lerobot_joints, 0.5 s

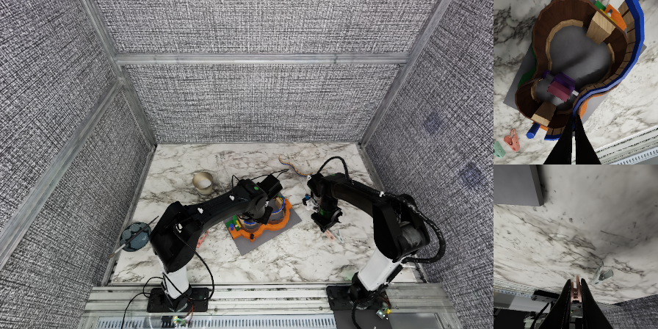R joints 18 100 64 -68 2 -14, 230 -234 51, -22 -11 -97, 53 -85 -3, 12. L joints -48 103 80 -55 -3 -22, 256 27 101, 18 -12 -98, -45 -89 3, 3. Camera -127 75 880, 64 -1 -77, -1 -100 0
{"right_j1.pos": 17.9, "right_j2.pos": 100.5, "right_j3.pos": 64.4, "right_j4.pos": -68.1, "right_j5.pos": 2.1, "right_j6.pos": -14.3, "right_grip.pos": 13, "left_j1.pos": -48.5, "left_j2.pos": 103.0, "left_j3.pos": 79.6, "left_j4.pos": -54.5, "left_j5.pos": -3.0, "left_j6.pos": -21.6, "left_grip.pos": 3}

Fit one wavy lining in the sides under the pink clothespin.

{"right_j1.pos": 11.1, "right_j2.pos": 103.7, "right_j3.pos": 69.1, "right_j4.pos": -66.8, "right_j5.pos": -15.0, "right_j6.pos": -38.5, "right_grip.pos": 0, "left_j1.pos": -48.5, "left_j2.pos": 103.0, "left_j3.pos": 79.6, "left_j4.pos": -54.5, "left_j5.pos": -3.0, "left_j6.pos": -21.6, "left_grip.pos": 0}
